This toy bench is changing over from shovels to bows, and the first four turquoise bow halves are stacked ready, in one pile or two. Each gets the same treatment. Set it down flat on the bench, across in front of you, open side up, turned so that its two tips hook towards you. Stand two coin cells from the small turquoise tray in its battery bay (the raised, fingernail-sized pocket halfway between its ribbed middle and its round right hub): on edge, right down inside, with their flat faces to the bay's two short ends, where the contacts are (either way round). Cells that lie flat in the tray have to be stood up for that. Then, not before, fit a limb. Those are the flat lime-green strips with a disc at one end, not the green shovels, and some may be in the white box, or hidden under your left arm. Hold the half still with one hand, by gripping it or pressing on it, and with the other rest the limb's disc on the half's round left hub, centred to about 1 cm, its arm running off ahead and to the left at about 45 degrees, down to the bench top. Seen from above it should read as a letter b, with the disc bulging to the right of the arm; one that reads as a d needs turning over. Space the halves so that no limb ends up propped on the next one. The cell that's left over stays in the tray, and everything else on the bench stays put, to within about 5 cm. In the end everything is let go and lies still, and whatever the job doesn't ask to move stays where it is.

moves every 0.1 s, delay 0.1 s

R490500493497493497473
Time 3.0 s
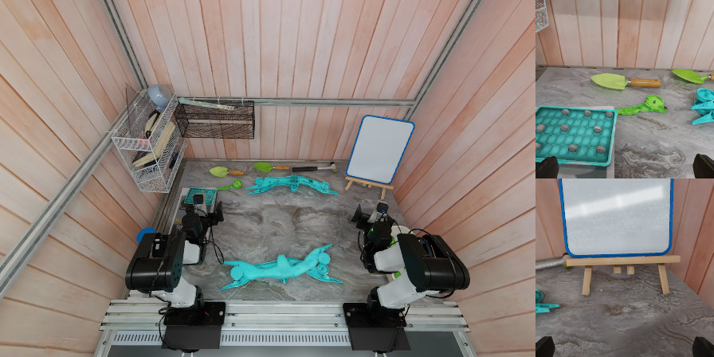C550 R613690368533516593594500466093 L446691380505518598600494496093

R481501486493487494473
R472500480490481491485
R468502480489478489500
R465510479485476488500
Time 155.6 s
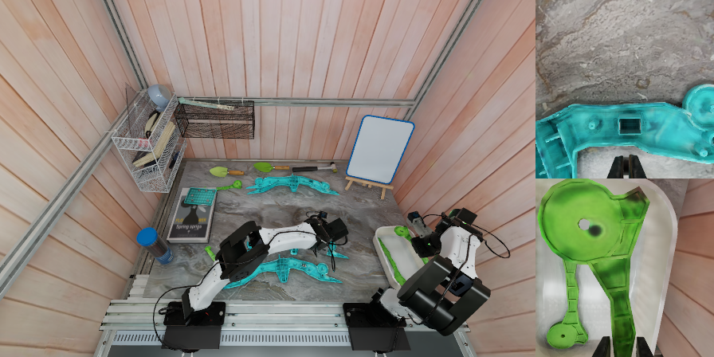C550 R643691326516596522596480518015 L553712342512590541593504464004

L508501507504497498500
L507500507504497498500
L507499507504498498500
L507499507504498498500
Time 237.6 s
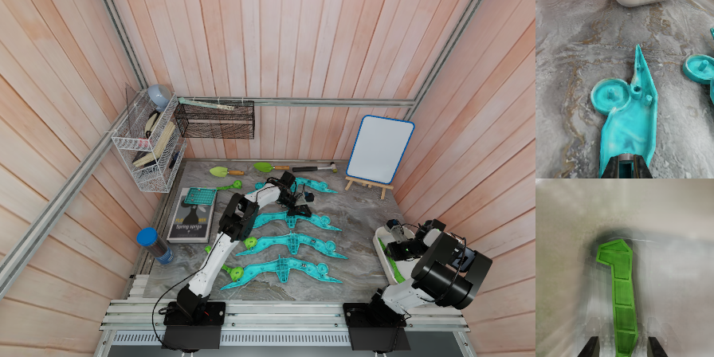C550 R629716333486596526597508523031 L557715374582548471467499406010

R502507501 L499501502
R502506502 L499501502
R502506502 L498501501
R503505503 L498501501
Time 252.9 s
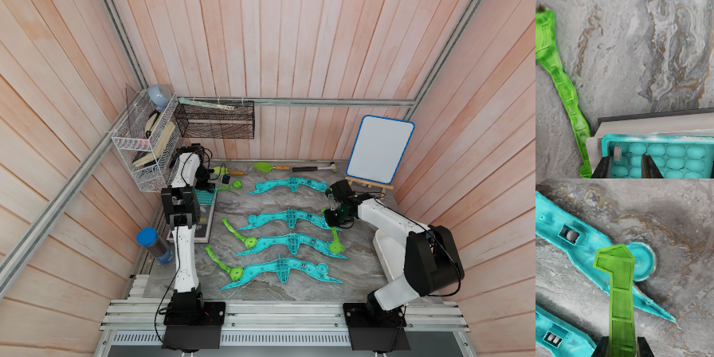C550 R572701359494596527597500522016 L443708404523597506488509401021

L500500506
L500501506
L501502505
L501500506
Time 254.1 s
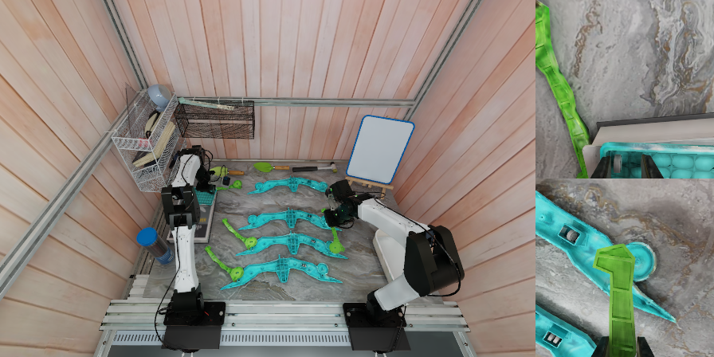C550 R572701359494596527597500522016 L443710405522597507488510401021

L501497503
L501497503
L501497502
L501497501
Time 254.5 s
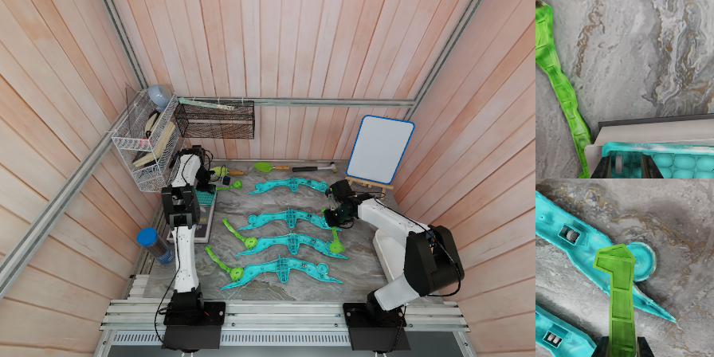C550 R572701359494596527597500522016 L443710406522597508488511401021

L500498500
L499498499
L499498499
L499498499
L499498499
L499498499
L499498499
L499498499
L499498499
L500498499
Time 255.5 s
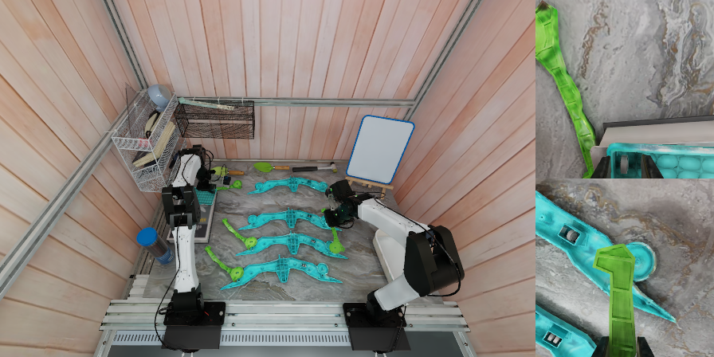C550 R572701359494596527597500522016 L443710406522597509488512401021

hold
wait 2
L500498501
L501498501
L502498501
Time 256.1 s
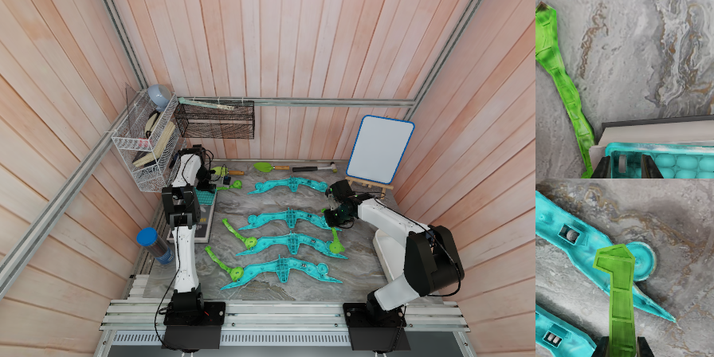C550 R572701359494596527597500522016 L443710406522597509488512401021

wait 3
L502501500
L502501500
hold
hold
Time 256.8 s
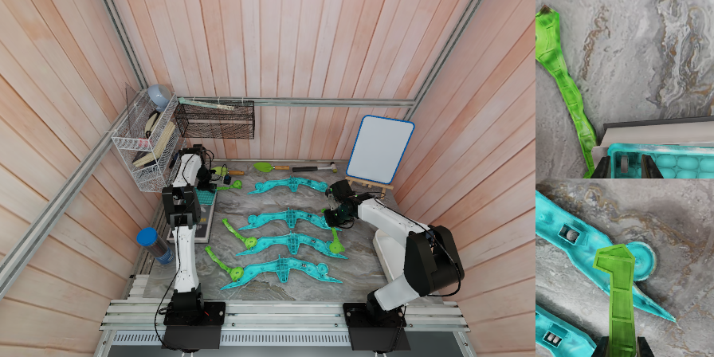C550 R572701359494596527597500522016 L444710406522597509488512401021

hold
hold
L499501500500500500484
L499501500500500500484
L499501500500500500493
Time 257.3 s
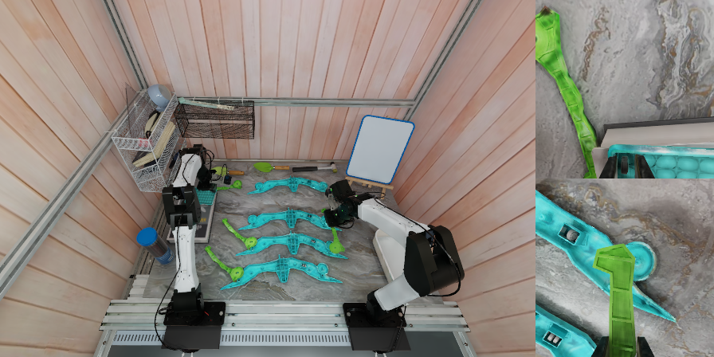C550 R572701359494596527597500522016 L444710406522597509488512401004

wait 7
L500496500
L500491500
L503474500501500500500
L504458501503500500500
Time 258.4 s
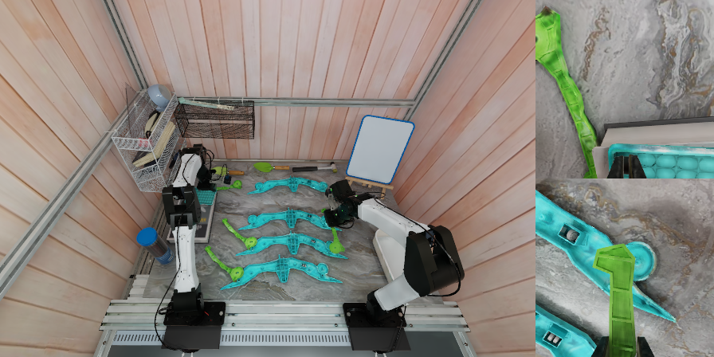C550 R572701359494596527597500522016 L444707406522597510488512402004

L504466499
L504484494
L504500490496500499500
L504502493496500499500
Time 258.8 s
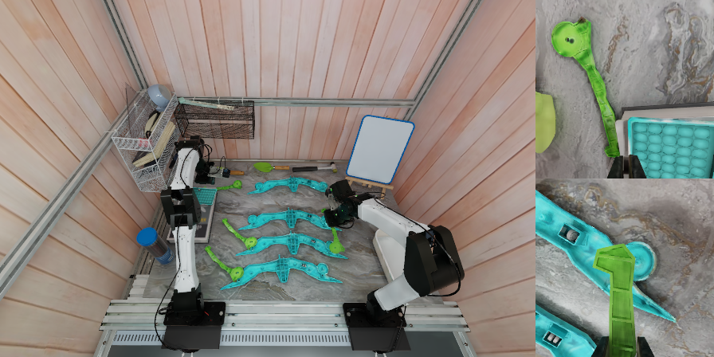C550 R572701359494596527597500522016 L444699407522597514488517402004

L503501495
L503498498
L503499499
L502500500
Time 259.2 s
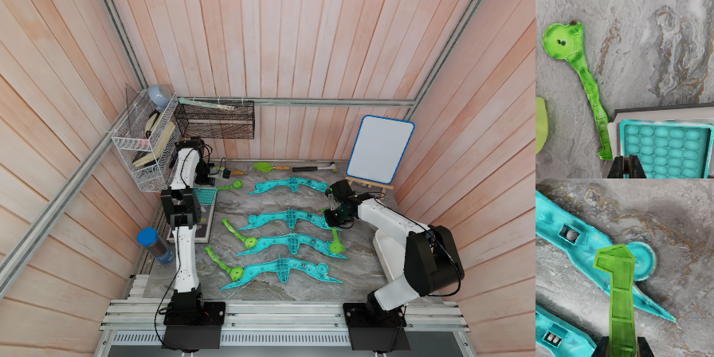C550 R572701359494596527597500522016 L445698406522597512488515402004

hold
L501503500
L500505500
L500506500
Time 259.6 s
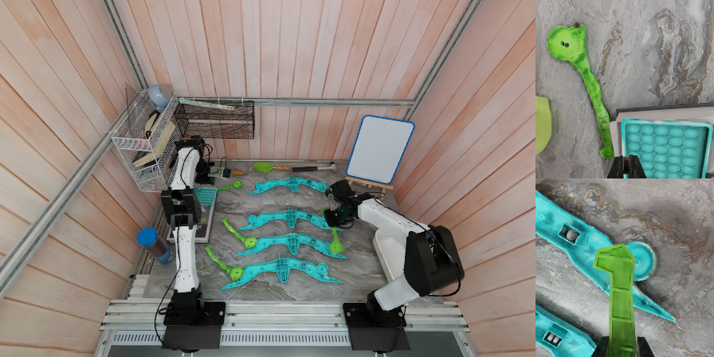C550 R572701359494596527597500522016 L445697406522597512488515402004

L500505500
L500505500
R503493506504503506490 L500505500
R507486511507506513490 L500505500
R510479516510508519490 L500504500
R510474517512509522490 L500502500
R506473516513508524490 L500502500
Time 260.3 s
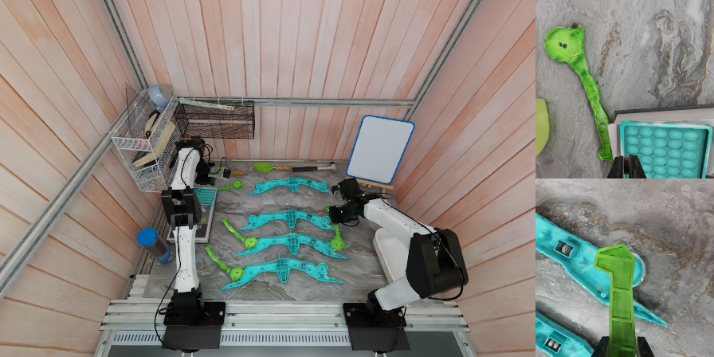C550 R577697363485593534598511514016 L445698406523597512488515402004

R503474516512508524490 L500502500
R503474516512508525490 L500502500
R503472518513508526490
R501473516513507524490 L514502497501495499500
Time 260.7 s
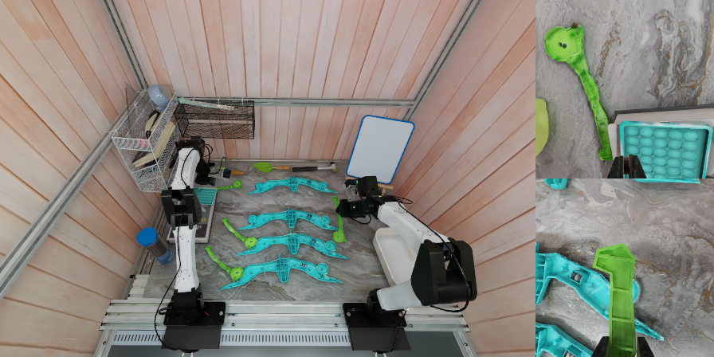C550 R581691368471584546595530506016 L445698406523597511488514402004

R500474515512506522490 L529502494501490498500
R498475513512505520490 L539496493503487497500
R500476513511505519490 L544477501511485498500
R501475512511506519490 L543469506514482497500
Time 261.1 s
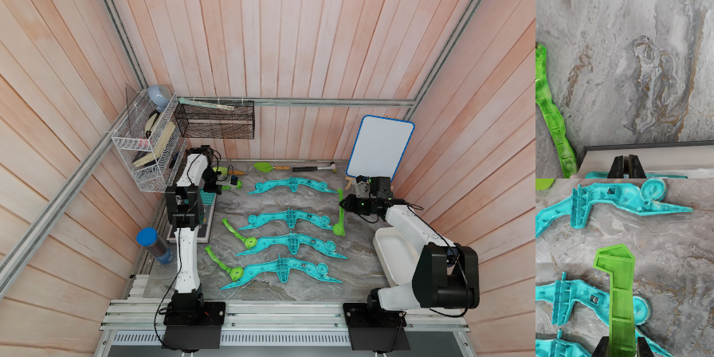C550 R583686372462575555590544502016 L454707399523597503495505400004

R502475512511506518490 L539470506513480497500
R502474512512505518490 L539476506512480496500
R503473512512505518490 L540481504510479496500
R503473512512505518490 L539482503509480496500
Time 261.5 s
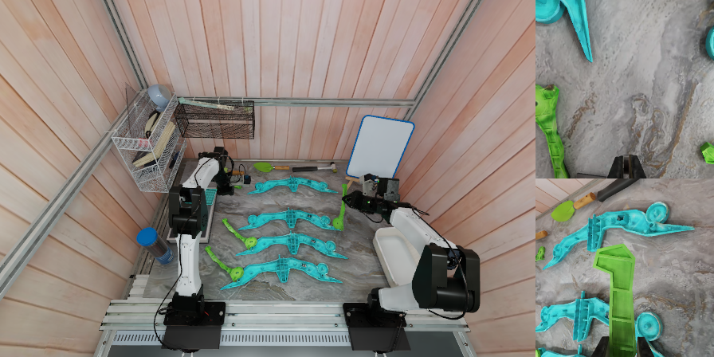C550 R586682376456563564581558499016 L470706395525596512513509401004

R503472512513505518490 L540479504510479496500
R503471512513505518490 L539478504511479497500
R503471512513505518490 L536478504511479497500
R504470513513506517490 L537478505511479497500
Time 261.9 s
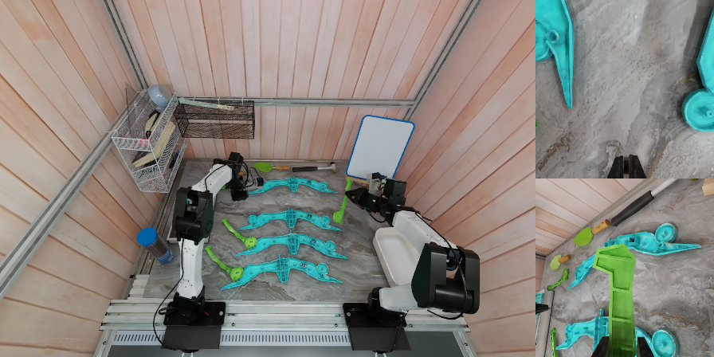C550 R589678379452550572571570498016 L485707391525595516528509405004

R505470512513506517490 L537478505511478497500
R505471512512506517490 L536478505510478497500
R506472512512505517490 L536478504510478496500
R506473512512505517490 L536477505511477496500
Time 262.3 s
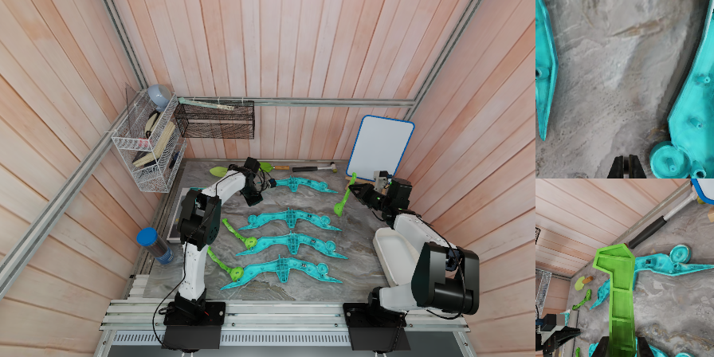C550 R591671383452536580560580500016 L499708388524595522544510411004

R507476511512505517490 L535477505511477496500
R507478511511506517490 L537477505511477496500
R508477511511506517490 L538477505511477495500
R508475511512506516490 L536478505510478495500
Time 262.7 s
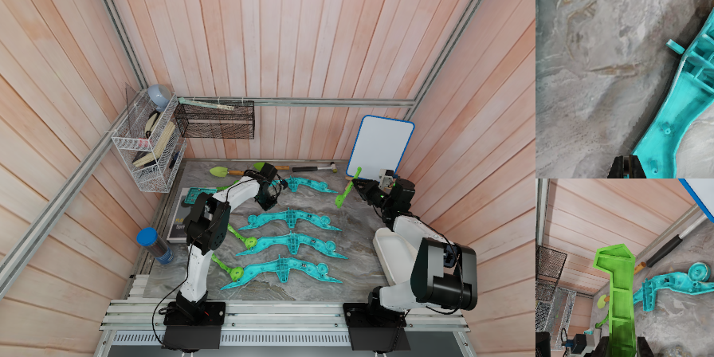C550 R593667387453522585547588503016 L512708383521594528559511420004

R510474511512507516490 L537480506510478495500
R510474510512507516490 L539481508510477495500
R511474510512508516490 L539484509510477495500
R512475509512508516490 L539489508509477496500
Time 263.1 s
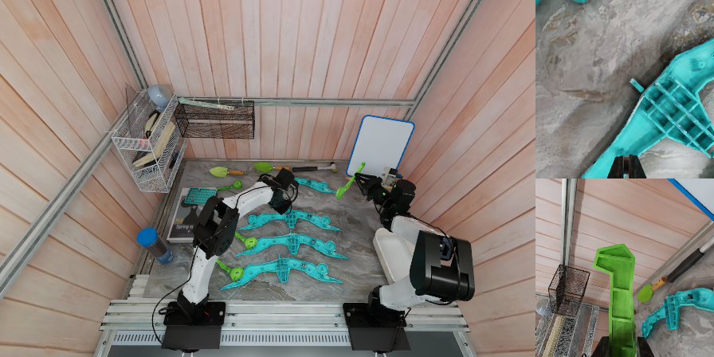C550 R595662391455508589534594508016 L526706380520592534571510431004

R513475509512509516490 L538491506508477496500
R513475508511509516490 L537490506508477496500
R513475508511509516490 L536489504508477496500
R513475507511508516490 L533489503507478497500
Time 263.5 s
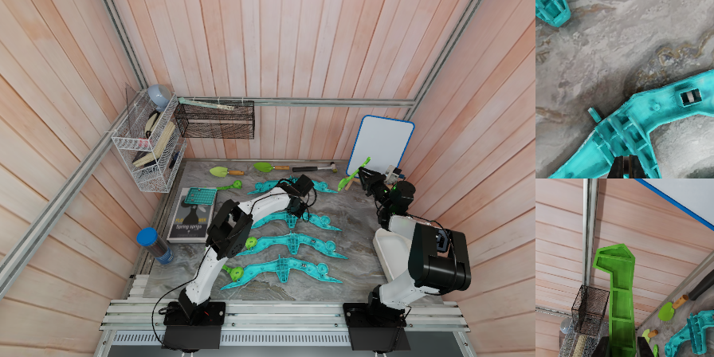C550 R599658395462496593521597513016 L540707377518590539582508444004

R512476507511508514490 L527490504507479497500
R510476505511507512490 L519491505506482498500
R508475504511506510490 L510496506506485500500
R506474504511505509490 L504499508506488500500
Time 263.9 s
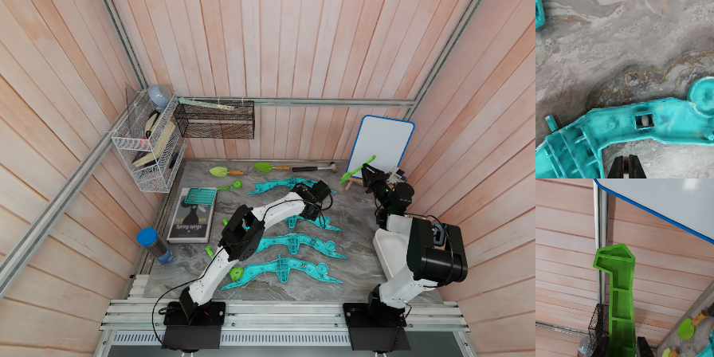C550 R602656397470488595510598516016 L550707374515589542590506456004

R505475504510505508490 L501501509506490501500
R505476503510504507490 L501500509506492501500
R504479502509504506490 L503498510507494500500
R504480501509503506490 L504496510507495500500
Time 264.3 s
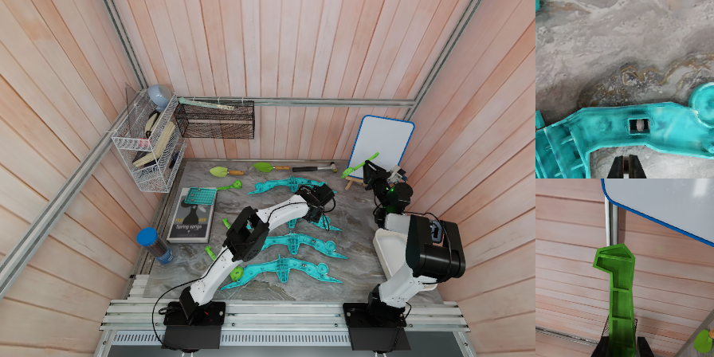C550 R604653399474482595504598520016 L551712374512590543592506462004

R503482501508503505490 L505494510507495500500
R503481501508503505490 L506495511508495499500
R502482500508503504490 L505494511508496499500
R501484499507502503490 L503492511508497500500
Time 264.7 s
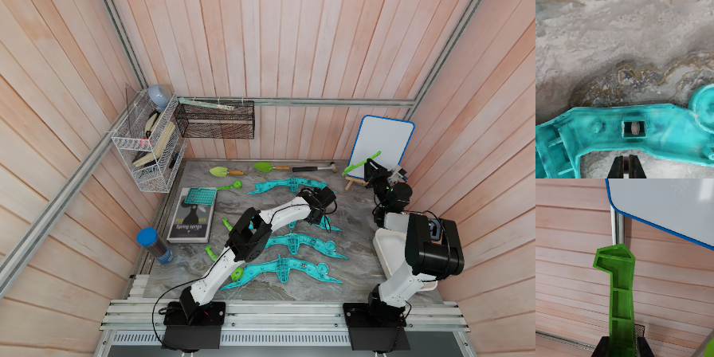C550 R605651400478478595501597522016 L552713373511590543593506463004

R500486499506501502490 L502491511507497500500
R500487499506501501490 L500491511507497500500
R499487498506501501490 L500490511507497500500
R499488498505501501490 L500489511507498500500
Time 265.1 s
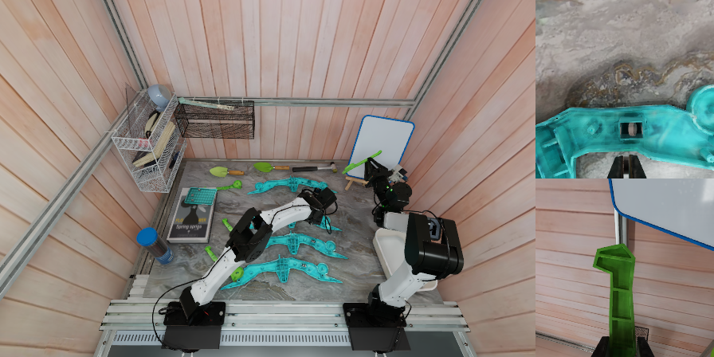C550 R605651400479477595500597524016 L552714373511590543593506464004

R499490498504501500490 L501489511507498500500
R500493499503500500490 L501490510506498500500
R500495499 L501491508505499500500
R500496499 L502493506504499499500
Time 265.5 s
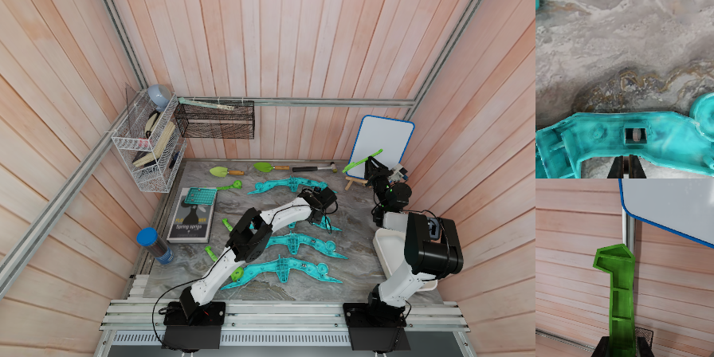C550 R605648399479473594499596527016 L552712375510587548594508466004

L501497502
L501498500
hold
hold
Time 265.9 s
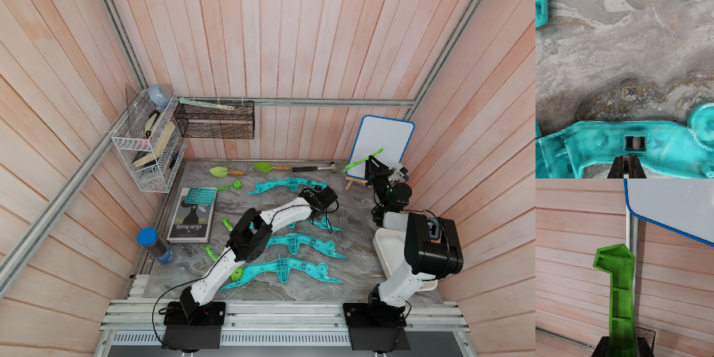C550 R605648399479473594499596528016 L553711376510586550594508467004

hold
L498500499
hold
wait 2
L500497500
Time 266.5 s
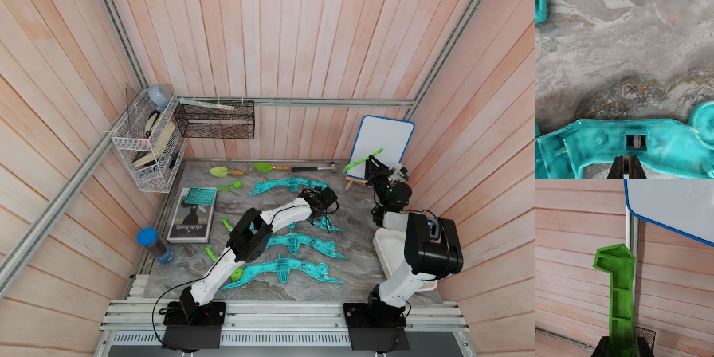C550 R605648399479473594499596528016 L553712376510586549594509466004

L500497500
L500497500
L500497500
L501497500
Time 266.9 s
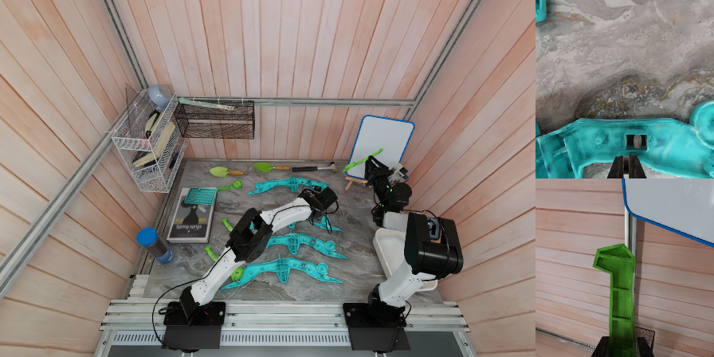C550 R605648400479473594499596527016 L553712376510587549594508466004

L501497500
L501497500
L501499503
L502502505
L502502505
L504504506
L504506508
L504507509
L503512508
L501516506
L500518505
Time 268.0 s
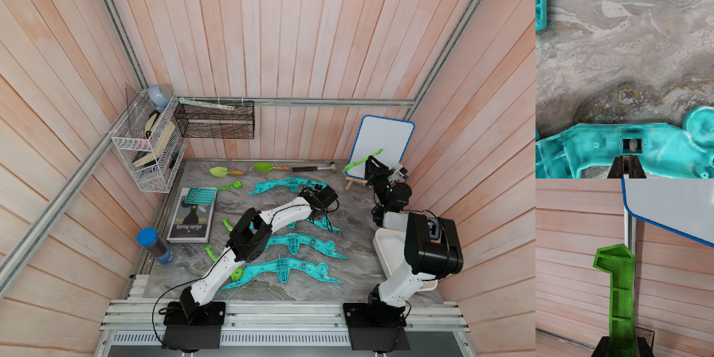C550 R605648400479473594499596527016 L554710377512586550594507467004

L500518504498501502500
L499519503498501503500
L499519503498501503500
L499519503498501503500
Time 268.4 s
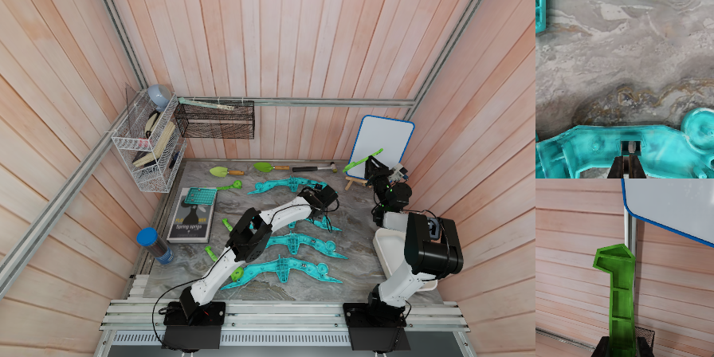C550 R605648399479473594499596527016 L554711377512586550594506466004

L498517503498500503500
L499509502
hold
L500496499
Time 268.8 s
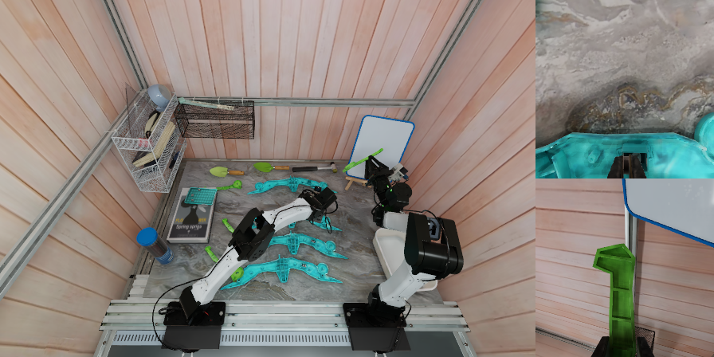C550 R605648399479473594499596527016 L554716378510587549594508466004

L500498499
L499499498
L499499498
hold
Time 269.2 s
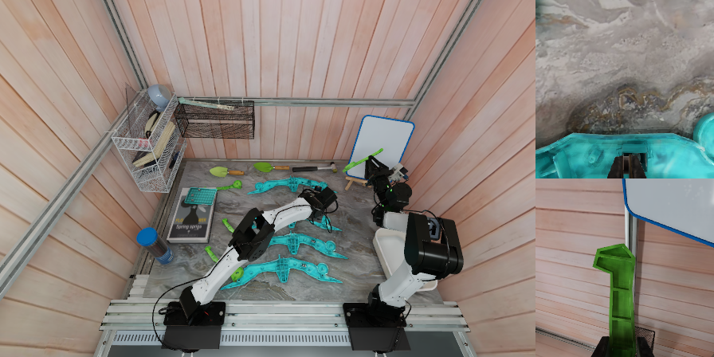C550 R605648399479473594499596527016 L554715378510587549594508466004

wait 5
L501500499
hold
L501501499
hold
L501501499
hold
hold
hold
hold
L501502499
L501503499
L501503499
L501503499
L501503499
L501503500
L501503500
L500503500
L500502500
L500502500
L500502500
L499502500
L499502500
L499502500
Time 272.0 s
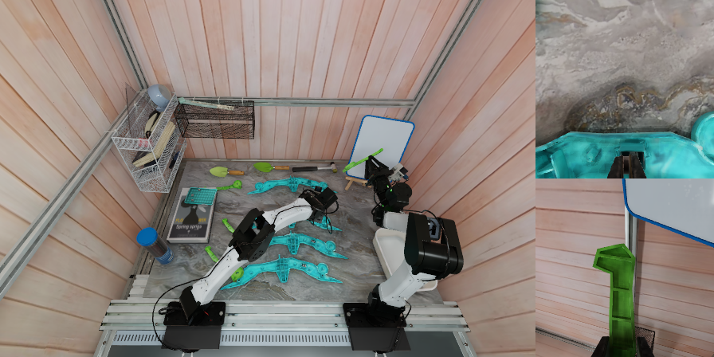C550 R605648399479473594499596527016 L554716378510587549594508467004

hold
hold
hold
L500502499
L501502499
L501502498
L501501499
L501501499
L501501499
L501501499
L501501499
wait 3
